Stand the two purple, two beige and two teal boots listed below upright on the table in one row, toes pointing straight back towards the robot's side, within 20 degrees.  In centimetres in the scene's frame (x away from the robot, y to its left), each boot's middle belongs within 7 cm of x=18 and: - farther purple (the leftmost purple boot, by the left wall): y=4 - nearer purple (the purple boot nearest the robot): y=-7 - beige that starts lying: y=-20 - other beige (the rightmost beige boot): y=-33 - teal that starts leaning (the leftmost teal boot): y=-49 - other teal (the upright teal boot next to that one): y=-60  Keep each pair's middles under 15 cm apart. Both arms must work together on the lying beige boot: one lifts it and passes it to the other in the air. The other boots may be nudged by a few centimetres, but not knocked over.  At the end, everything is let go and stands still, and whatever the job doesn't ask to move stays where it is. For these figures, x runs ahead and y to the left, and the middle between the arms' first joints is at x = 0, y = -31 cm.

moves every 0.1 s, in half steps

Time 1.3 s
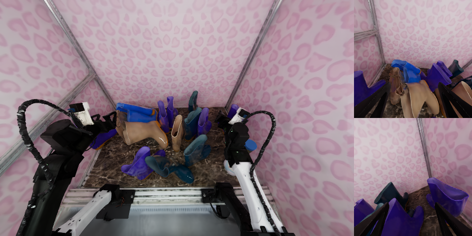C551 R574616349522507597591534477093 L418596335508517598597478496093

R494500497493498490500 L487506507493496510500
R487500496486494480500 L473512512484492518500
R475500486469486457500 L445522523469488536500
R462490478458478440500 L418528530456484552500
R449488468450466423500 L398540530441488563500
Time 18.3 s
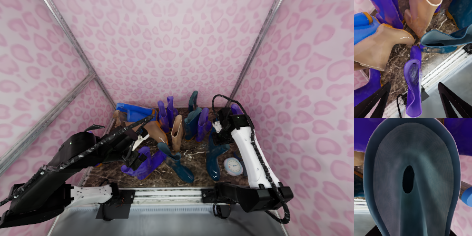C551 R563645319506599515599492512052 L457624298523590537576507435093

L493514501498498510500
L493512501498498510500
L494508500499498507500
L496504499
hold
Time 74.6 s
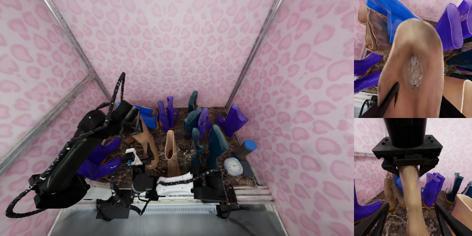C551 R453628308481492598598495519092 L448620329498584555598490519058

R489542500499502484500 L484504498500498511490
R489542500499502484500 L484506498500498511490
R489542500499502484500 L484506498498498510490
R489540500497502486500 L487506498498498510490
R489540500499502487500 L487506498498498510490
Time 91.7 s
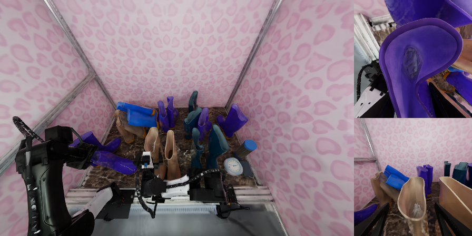C551 R466632306492494600599514509092 L397636300491595530533474591058

R523378475498498466500 L563486561497594508490
R552398493498502466500 L569486556499594507490
R586434519497512472500 L576484549503596506490
R603460534496516479500 L580484547504596504490
R584498535495516477500 L586488542503598503490
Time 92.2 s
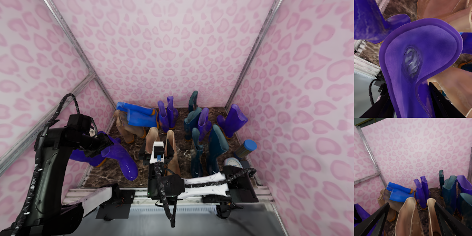C551 R482606306493492599596526509092 L412635310506596528582479553058

R562514532493516476500 L590490538503598503490
R524526519495512472500 L586506533500590503490
R497540511493508465500 L582522529497580503490
R484546507493506462500 L562536523496556504490
R482546507493506459500 L546546522493538507490
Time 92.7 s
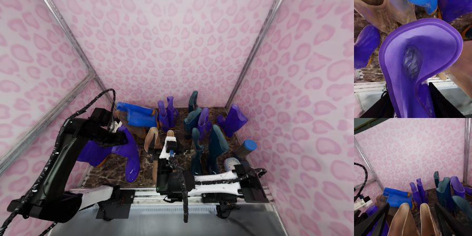C551 R489603308496492600595531506092 L427638317516597520598483503058

R484544507493506462500 L528546514493518507490
R484542507493506462500 L515544510491508506490
R484542507493506462500 L504530504494500506490
R484540507493506462500 L499516501496498504490
R484540507493506462500 L497510500496498504490
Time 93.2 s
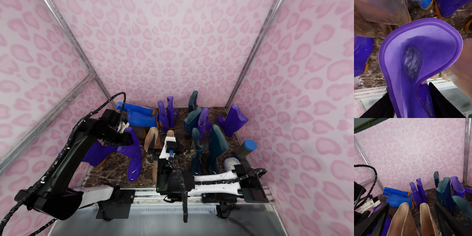C551 R489603308496492600595530506092 L431643319516597518599485496058

R484540507493506462500 L496508496494496503490
R484540507493506465500 L496508496494496503490
R484540507493506465500 L496508493494496503490
R486540508493506465500 L496508493494496503490
R486540508493506462500 L496508493493496504490
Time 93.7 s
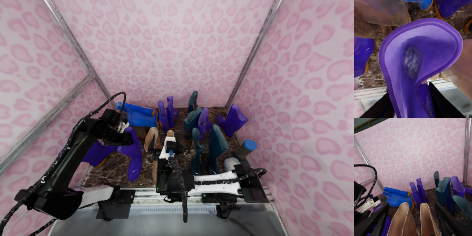C551 R489603308496492600595530506092 L431643319516597518599485496058

R486540508493506462500 L496508493493496504490
R487538507495506463500 L496508493493496504490
R489538508493508465500 L496508493494496503490
R489536508493508465500 L496508493494496503490
R487538507495506463500 L496506493494496503490
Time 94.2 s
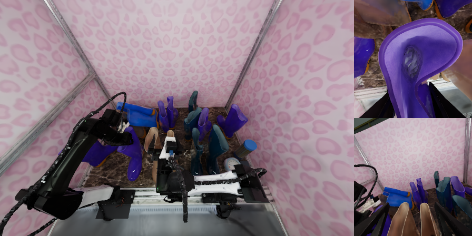C551 R489603308496492600595530506092 L431644319515597518599485496058

R486540508493506462500 L496506493493496501490
R484540507493506462500 L496506493493496501490
R484540507493506462500 L496506493493496501490
R487538507495508463500 L497506491494496503490
R487538507495508463500 L496504490496496501490
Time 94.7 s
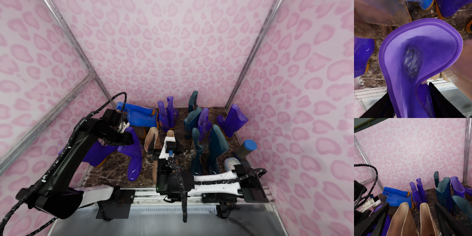C551 R489603308496492600595530506092 L431644319515597518599486496058

R486538508495506463500 L494504491496496501490
R482542507493506462500 L497504491496496501490
R480542508492506460500 L497504491496496501490
R482542507493506462500 L497504491496496501490
R482540507493506462500 L497504491
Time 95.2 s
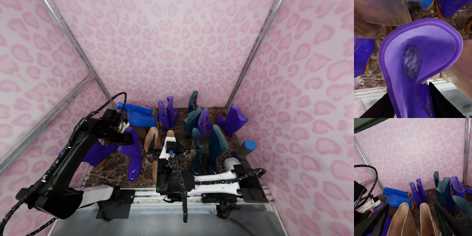C551 R489603308496492600595530506092 L431644319515597518599486496058

R484538507493506462500 L497504491
R484540507493506462500 L497504491
R484540507493506462500 L496504493
R484540507493506462500 L496504493
R484540507493506462500 L497502494
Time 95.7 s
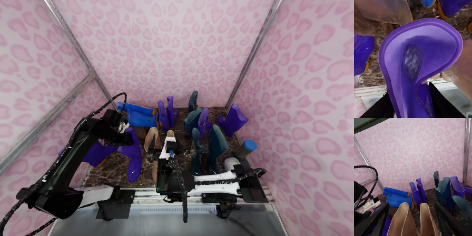C551 R489604308496492600595530506092 L430644319514598517599486498058

R484540507493506462500
R484536507493506465500
R486532506495506469500
R486526503496504473500
R486524503496502476500
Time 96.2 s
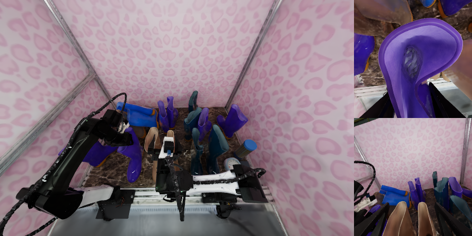C551 R489605308497493600597525504092 L430645319514598516599486498058

R486524503496502476500
R487522501496502476500
R490520501497502477500
R493518501496502479500
R492518500496502479500
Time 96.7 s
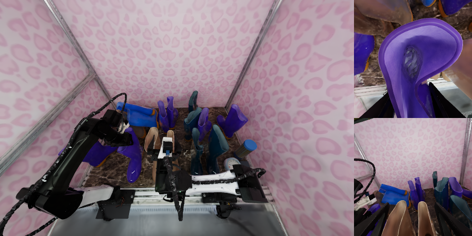C551 R488606308497493600597523504092 L430645318514598516599486498058

R493516501496502479500
R493514501497504480500
R496512501497502480500
R494512500496502482500
R493514501497502480500
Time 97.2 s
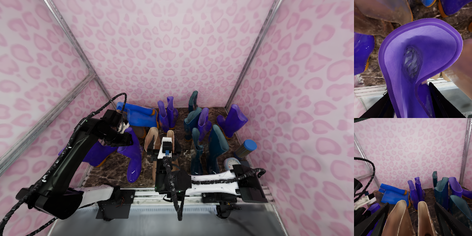C551 R488607308497494600597522504092 L430644318514598516599486498058

R493514501497502480500
R496512501497502483500
R493512501497502480500
R494512500497502480500 L500500500500502500536
R496512501496502482500 L500498500500502500536
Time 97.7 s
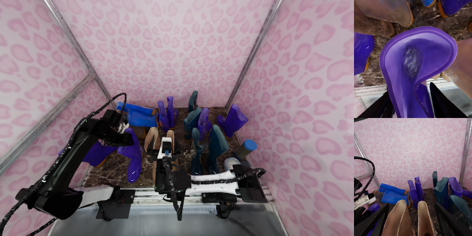C551 R488607308497494600598522504092 L430644318514598517599486498077

R496512501497502483500 L501498501500500500531
R496512501497502483500
R496510501497502483500 L500484503500500500500
R496512501497502480500 L497466500503500500500
R496512501497502480500 L494422497517500497500
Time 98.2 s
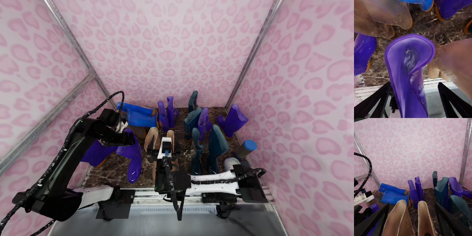C551 R488607308497494600598522504092 L430640318515597521599485497093

R496512501497502483500 L492392491527498496500
R496512501497502483500 L470388493531472492500
R496512501497502483500 L451400495530446488500
R496512501497502483500 L428446506511414483500
R496510501497502483500 L418478519497396477500
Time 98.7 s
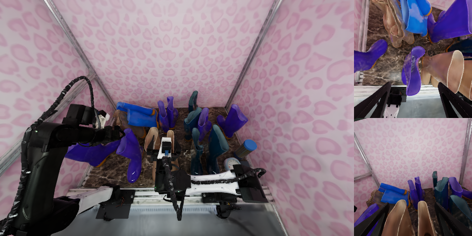C551 R488607309497494600598521504092 L423619317514588546595475518093

R496510501497502483500 L409502530489384474500
R497508500497502486500 L406512533488380470500
R497506500499502487500 L402514532488378470500
R499504501499502490500 L398516530490376470500
R497504500499502490500 L395518527492376472500
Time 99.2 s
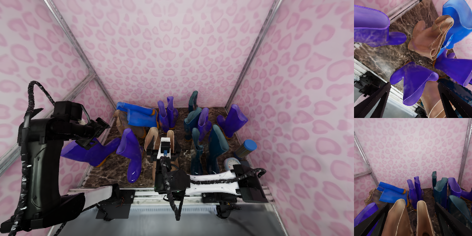C551 R488608309497495600598518504092 L406619321496589545552463577093

R496506501499502490500 L392522522493376470500
R496506501500502489500 L388522517495376472500
R494508500499500487500 L385524514497376472500
R493508501499500487500 L384526510499376473500
R492510500499500487500 L381528504500374475500
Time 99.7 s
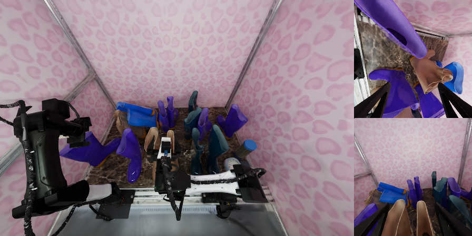C551 R488607309498495600598519503092 L385622322482592535477462589093

R494508500500500489500 L387526502502382476500
R494506500499500490500 L394526500503390477500
R494506500499500490500 L415522499503412483500
R494506500500500489500 L435520499502432487500
R496504501499500490500 L459516501499456493500
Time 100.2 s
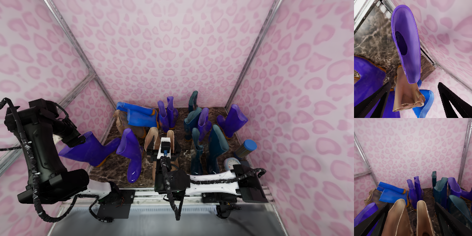C551 R488608309498495600598518503092 L369624322476594526428465560093

R497504500499502490500 L473514501496474496500
R496504501500500489500 L480514503494484497500
R497504500499502490500 L482516501493490499500
R494506500500500489500 L482516501492492500500
R494506500500500489500 L482516501492494500500
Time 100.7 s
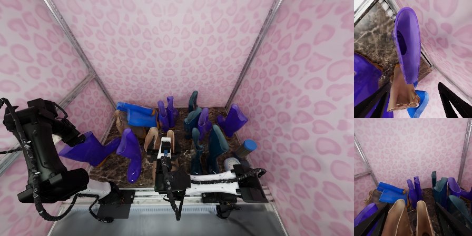C551 R488608309498495600598519503092 L369624322475593526424465555093

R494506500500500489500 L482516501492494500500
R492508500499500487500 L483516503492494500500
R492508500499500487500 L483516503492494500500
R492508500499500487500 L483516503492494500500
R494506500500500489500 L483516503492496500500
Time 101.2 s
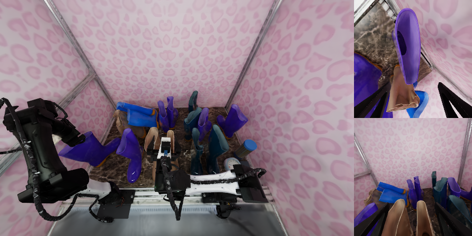C551 R488608309498495600598519503092 L368624322475593525424465554093

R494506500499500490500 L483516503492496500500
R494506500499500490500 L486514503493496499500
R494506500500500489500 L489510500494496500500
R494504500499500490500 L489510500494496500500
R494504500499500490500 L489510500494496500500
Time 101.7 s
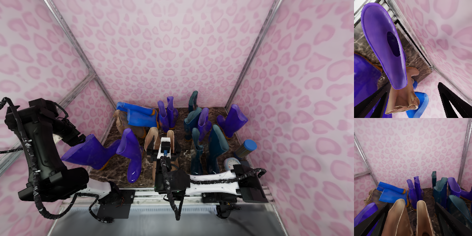C551 R488608309498495600598518503092 L368625322475594524423465554093

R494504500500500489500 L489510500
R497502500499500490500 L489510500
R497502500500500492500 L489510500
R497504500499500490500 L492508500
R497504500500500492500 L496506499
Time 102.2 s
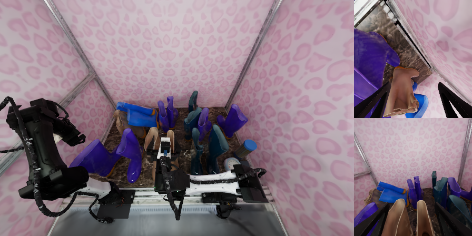C551 R488608309498495600598518503092 L366626322475594522423467554093

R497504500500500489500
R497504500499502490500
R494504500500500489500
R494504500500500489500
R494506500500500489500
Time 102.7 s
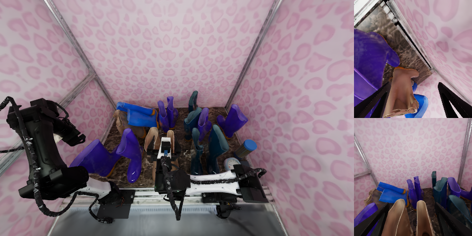C551 R488608309498495600598519503092 L366626322475594522423467554093

R494506500500500489500
R493506501500500489500 L506494492504500499500
R492506500499500487500 L511488483507498499500
R492508500499500487500 L524476465514494497500
R492506500499500487500 L539468451523490495500
